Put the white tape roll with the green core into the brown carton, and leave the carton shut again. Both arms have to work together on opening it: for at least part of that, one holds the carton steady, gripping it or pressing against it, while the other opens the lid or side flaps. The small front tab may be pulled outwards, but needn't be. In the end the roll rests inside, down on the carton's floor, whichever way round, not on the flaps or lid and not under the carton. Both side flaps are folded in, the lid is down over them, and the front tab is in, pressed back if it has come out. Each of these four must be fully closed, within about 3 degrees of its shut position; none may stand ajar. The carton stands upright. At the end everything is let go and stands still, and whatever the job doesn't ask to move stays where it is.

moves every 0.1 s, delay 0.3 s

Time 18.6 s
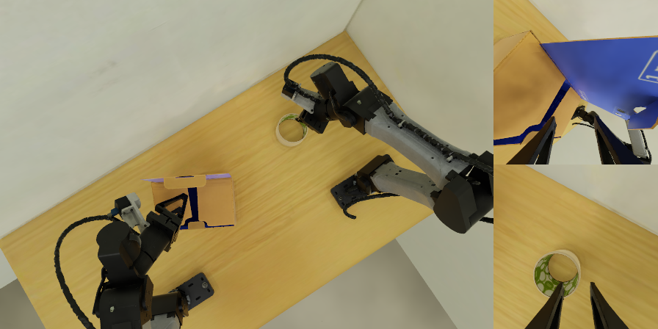C583 R533717311461591517547504588037 L462687251541561568530421553054

R502497503503501500500
R501498503
hold
hold
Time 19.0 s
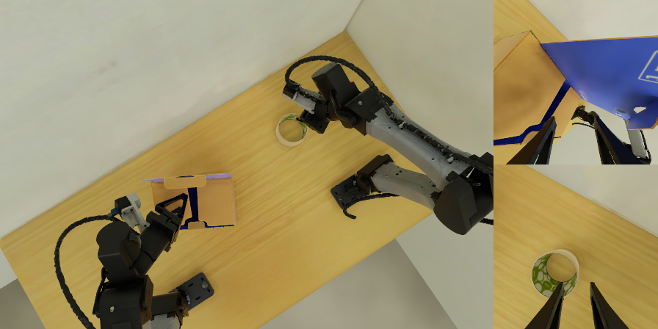C583 R534717311461590519547502588037 L462687251541561568530421553054

hold
hold
hold
L509510500500501500500
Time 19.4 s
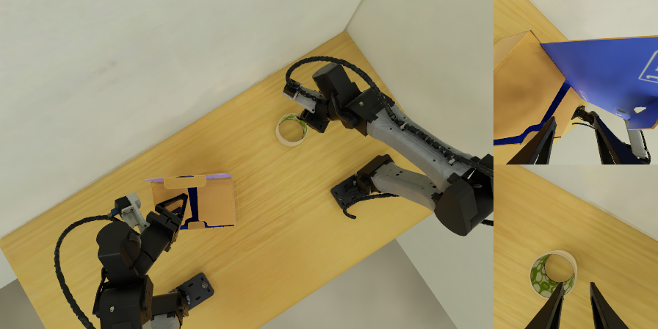C583 R534717312461590520548501588037 L462687251541561568530421553054

L519519501500503500500
L518523503
L510517508
L502507513505496501500
L501506512504496501500
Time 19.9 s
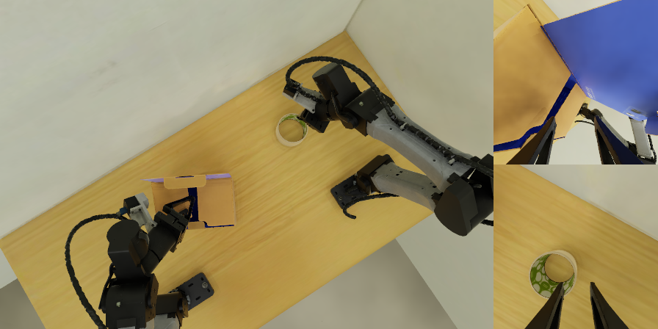C583 R534717312461590520548501588037 L466693250544563564532422554054

L500507510502496502500
L499507509501496501500
L501508508500497501500
L502509508499497501500
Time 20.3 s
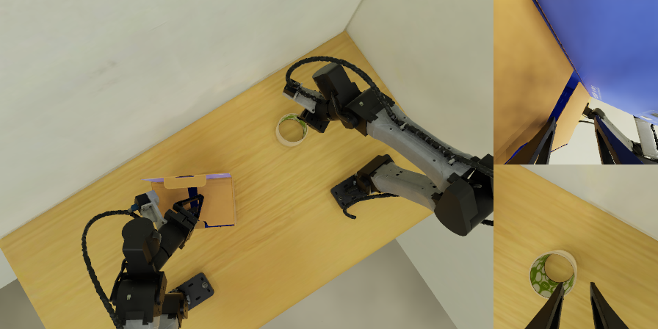C583 R534717312461590520548501588037 L469695252545561565532421552054

L505509509499497501500
L508508511499497501500
L508507510499497501500
L507507509498497500500
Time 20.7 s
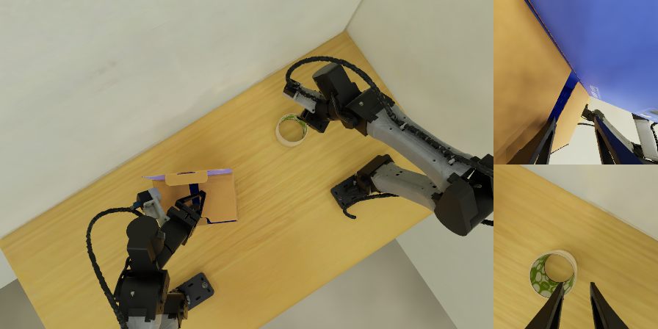C583 R534717312461590520548501588037 L471695254545559567533420550054

L503506506497497500500
L501505503497497500500
L500499495496497500500
L499495488496497500500
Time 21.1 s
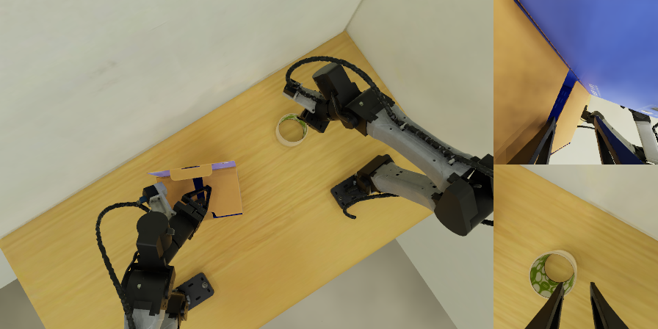C583 R534717312461590520548501588037 L474696257544558568533419548054

L500490488496497500500
L502483490496498500500
L506473495503498498500
L509464499509498494500
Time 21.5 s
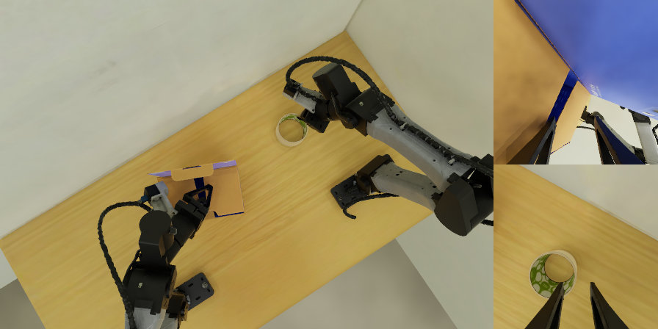C583 R534717312461590520548501588037 L474695256544559567533420550054

L516462499515498491500
L522459501519497488500
L529465503522497487500
L530471506522495486500
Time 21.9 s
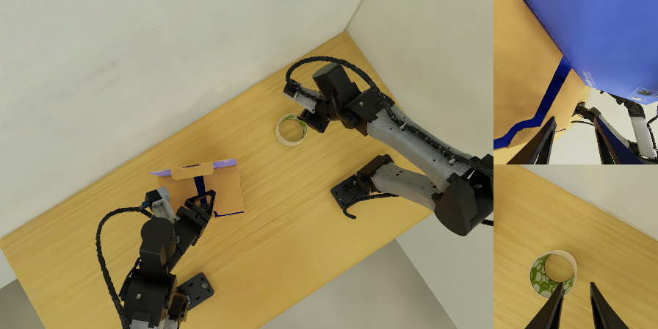C583 R534717312461590520548501588037 L477690253546558568531418549054

L527476509522494486500
L524476511523493485500
L518477512520492487500
L514477512516492489500
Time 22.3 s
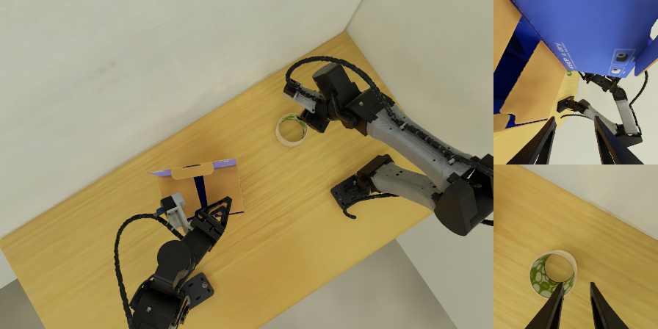C583 R534717312461590520548501588037 L488685251554542573524409534054

L508476512513492491500
L504479510510493493500
L486478503507494494500
L471476496505495496500
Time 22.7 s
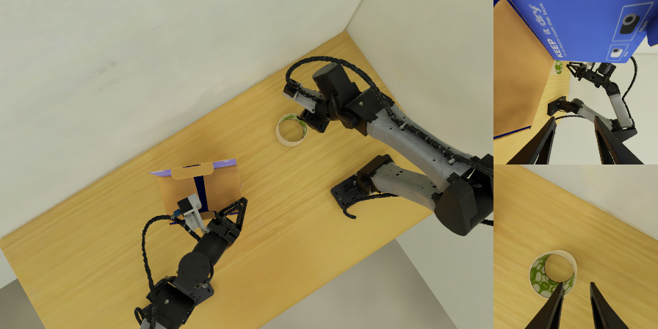C583 R534717312461590520548501588037 L496685252555528578517404523054

L461475489504495497500
L457483490501495500500
L460493492498496503500
L460496496496496504500
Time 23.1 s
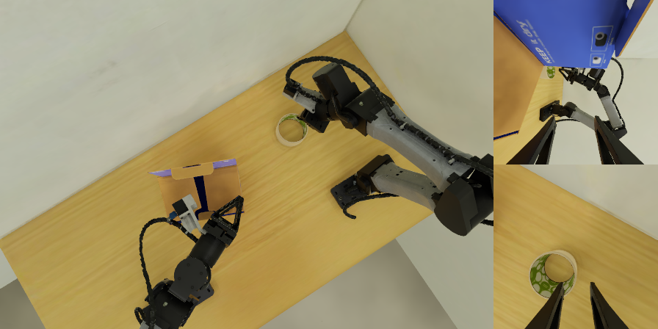C583 R534717312461590520548501588037 L492679252551520583511402517054

L462496496497497504500
L463492494499498503500
L464490493500498502500
L465487492501499501500
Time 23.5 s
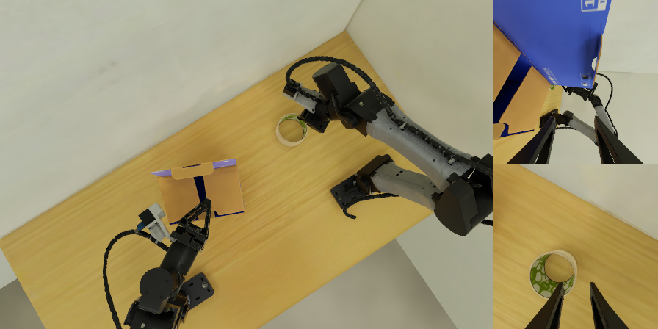C583 R534717312461590520548501588037 L475676251541521589509402519054

L467485492502500501500
L468485492503500501500
L469485492504500501500
L469486493504500501500
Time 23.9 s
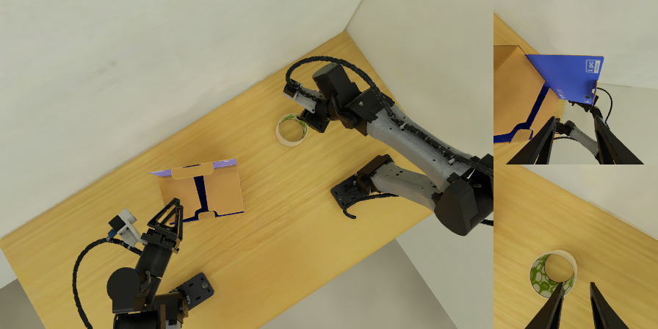C583 R534717312461590520548501588037 L459676251531525592508403524054

L471485493505500501500
L483484495505502502500
L488483495506503502500
L489483496506503503500
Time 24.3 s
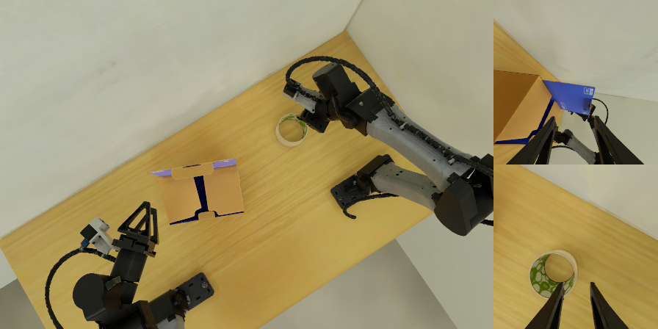C583 R534717312461590520548501588037 L444676250522525594503403525054

L485484496506501503500
L486485497506500503500
L490485498506501503500
L493484499506501504500
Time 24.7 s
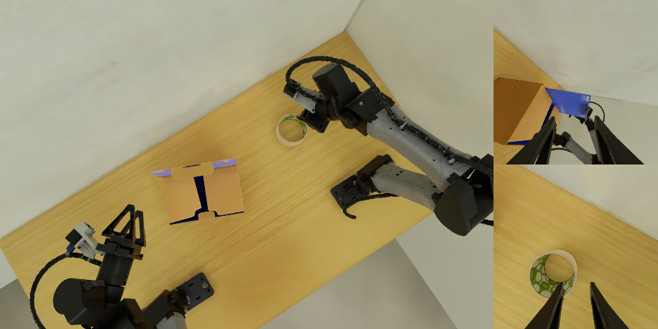C583 R534717312461590520548501588037 L438675248520523595501403524054

L493484499506501505500
L492484499506500505500
L491483499506500506500
L491484500505500506500
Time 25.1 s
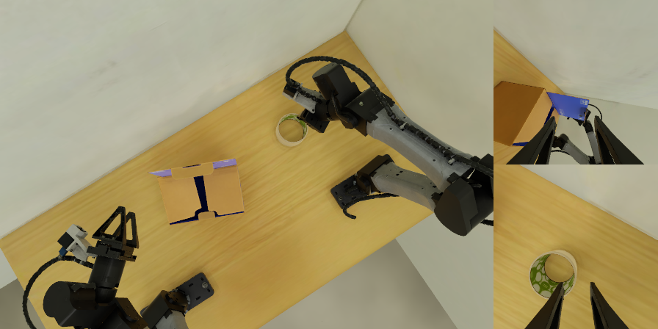C583 R534717312461590520548501588037 L434675247519522596498403523054

L494484500505500506500
L497484501505501506500
L499485501505501506500
L499485501504501505500
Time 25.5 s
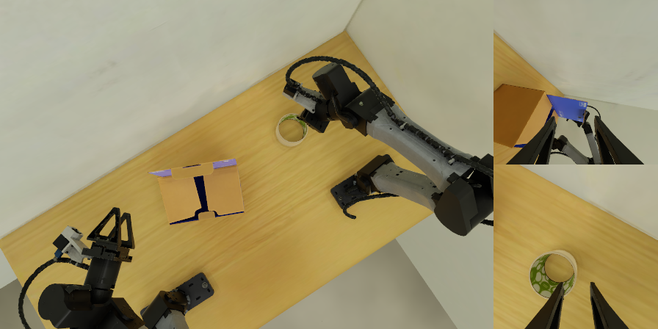C583 R534717312461590520548501588037 L431674247517521596498402522054

L499486500504501505500
L499486500504501505500
L499488500504501505500
L499492500503500503500
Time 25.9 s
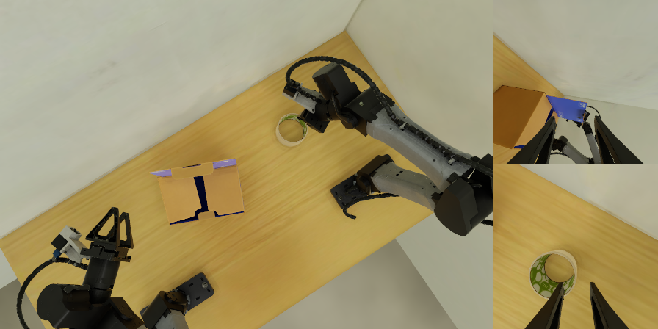C583 R534717312461590520548501588037 L431674247517521596499402521054

L499496500
hold
hold
hold
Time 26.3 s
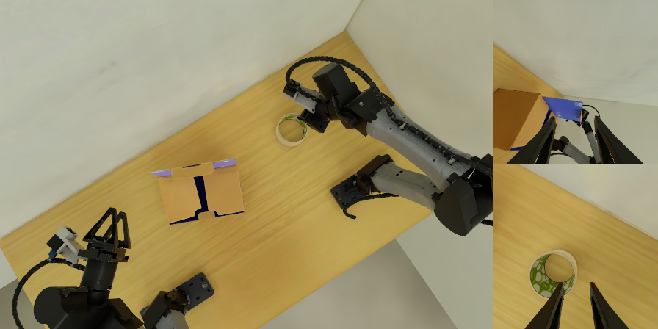C583 R534717312461590520548501588037 L431671247518518597502402518055

hold
R493497487502497502522 L506503501498502502496
R485495474503494504522 L511505502496504504500
R479492464505492507512 L516507503495506506500
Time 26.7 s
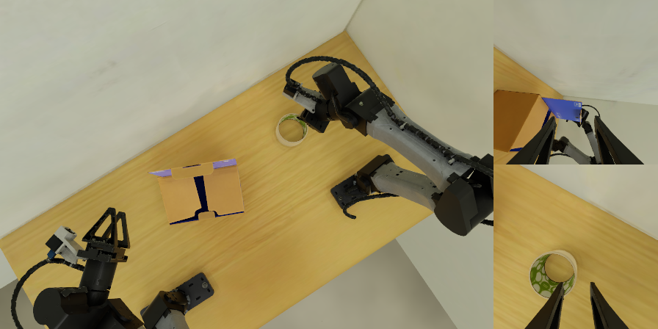C583 R534717312461590520548501588037 L430670247517518597503402517055

R482490475506494506500 L513508502495505505500
R482490478506496507500 L512512501494504506500
R480489478507496508500 L512513501493504507500
R476489470507493510500 L516513502492505508500
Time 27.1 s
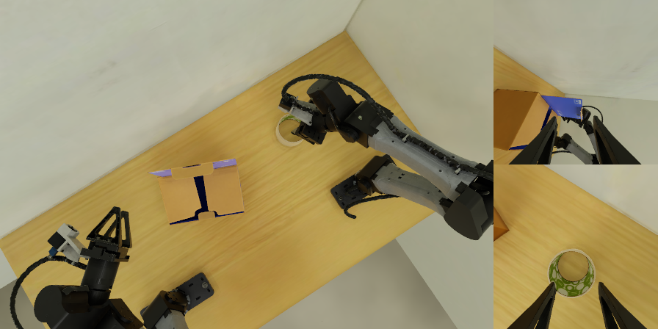C583 R530717303457589517540502592059 L433670248521519596508402518051

R481488481507496509500 L512511501494504507500
R479486483507495511500 L512513501493504507500
R476485480507494513500 L513515501492505508500
R475485478507492514500 L514514501492505509500
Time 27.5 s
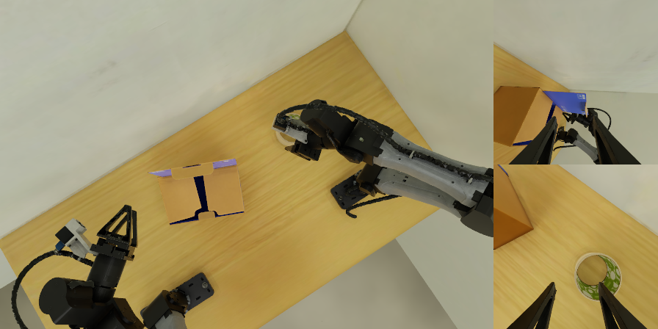C583 R525715292450585515531501595059 L438671248526524594516403521051

R473483476506490517500 L516515501492506510500
R471482476506489520500 L517517500491507512500
R469483472505486522500 L519518500491509513500
R468482471504484524500 L519518500490509514500
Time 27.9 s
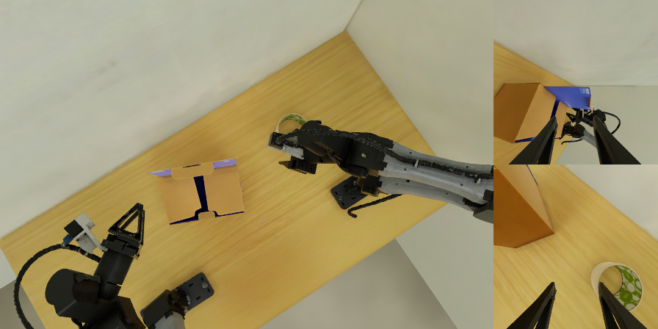C583 R520714283441580511520501598059 L443673249530530591525406523051

R467484469502484525500 L518519499490509515500
R466485465500482526500 L517518499491509515500
R464486465500483524500 L515518498491509516500
R461486469499485523500 L515518498491510516500
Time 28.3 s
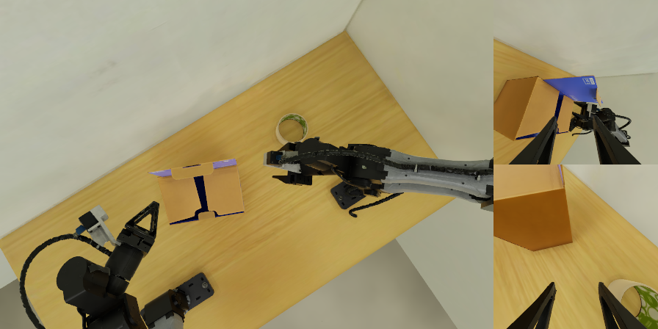C583 R514714274430571503505500600059 L450675250536539585538411524051

R461483479500490520500 L515518498492510516500
R463482487501494517500 L515518497492510516500
R466476492501497516500 L514518496493510516500
R468474493501498514500 L513517496493511517500
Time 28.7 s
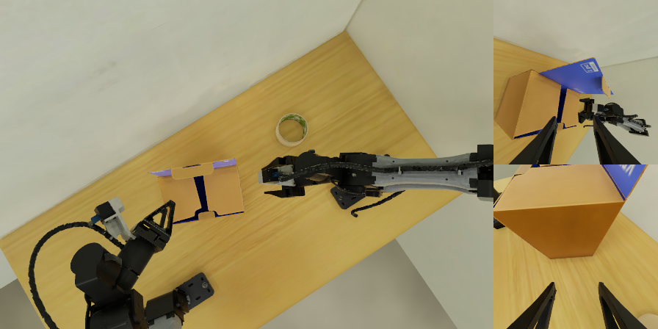C583 R507718264422562490489503599059 L456678250540548578553418523051

R470474494501499513500 L512516497494510516500
R470473495501500512500 L512516499495509515500
R475475497501501511500 L507515498495505511500
R477477498501501510500 L505514499496503509500
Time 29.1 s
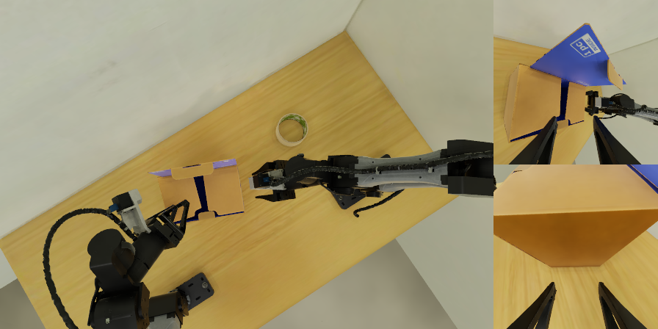C583 R502720261420559486485503599059 L462682250542557570566427520051

R478478498501502509500 L504512500496502507500
R478479498501502508500 L505511501497502507500
R480479499502502508500 L503509501497501506500
R480480500502502508500 L502508503499500505500
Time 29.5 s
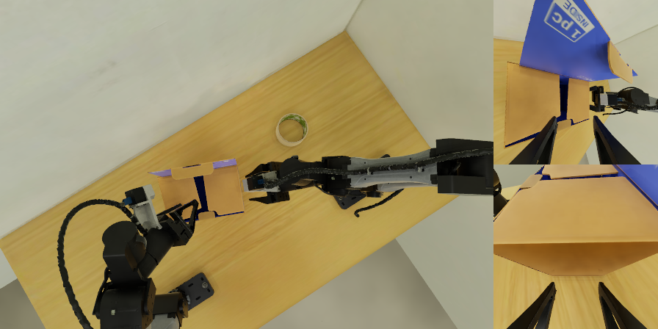C583 R498719260419557485484503599059 L466685250542563565573434516051

R480481499502502508500 L502507504499500504500
R479482498501502508500 L504508505
R480481498501502508500 L503509504
R483480500501502509500 L501508503
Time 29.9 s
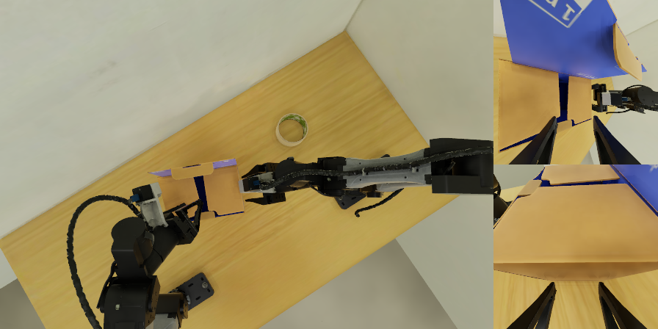C583 R495718259419556485484502599059 L467686251541565563576437516051

R485479500501501509500 L499508501
R486479500501501509500 L499508500498498501500
R486480500501501508500 L499509499497498501500
R486480500501501508500 L500509498497499501500
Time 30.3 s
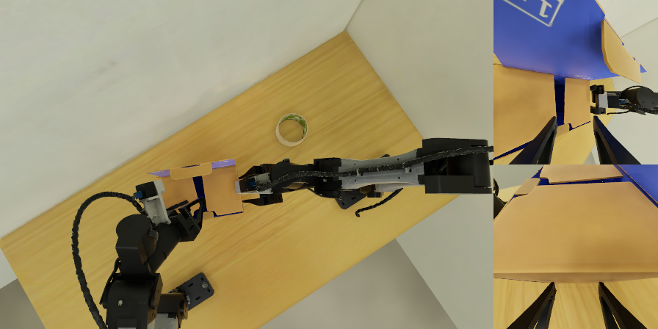C583 R493718259419557486484502599059 L468686252541565564577438514051

R488482500501501508500 L500509498497499501500
R491487500501501506500 L500508498
R496494500501501503500 L499506498
R498497501 L500503499
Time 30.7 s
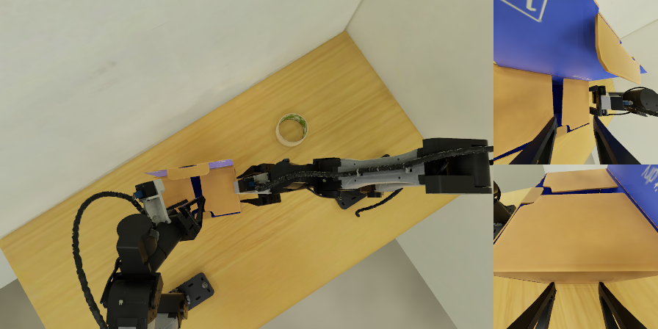C583 R492716259417554486484501599059 L468687253540565564577438515051

hold
hold
R501502500
R501502500
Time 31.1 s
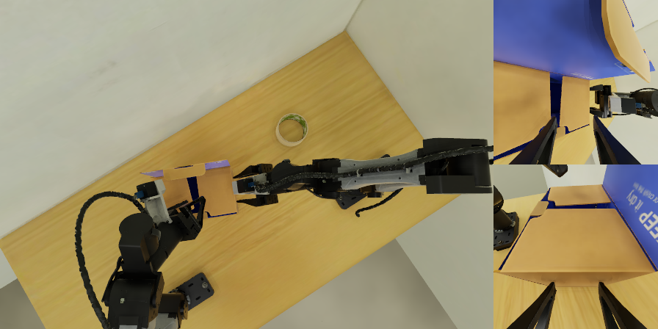C583 R490713259414550487485500599059 L468688252540567563577439517051

R501502500
R501502500
R501502500
R501502500
R501502500
R501502500
R501502500
R501502500
R501502500
R501502500
R501502500
R501502500
R501502500 L505511506
L510520513
L510522514
L505513515503499500500
L500502513506498500500
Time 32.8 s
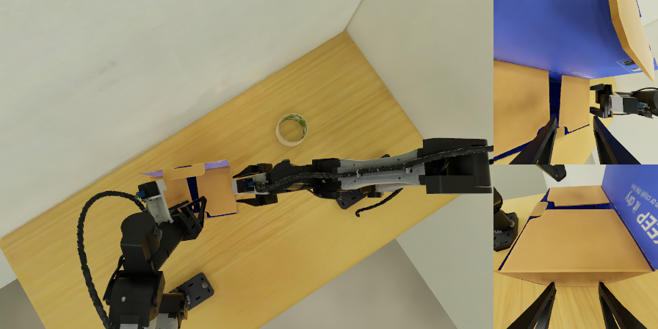C583 R490713259414550488486500599059 L469691252540568562577439517051

L499499511506498500500
L501500509505498500500
L503500507504499500500
L505501507504499500500
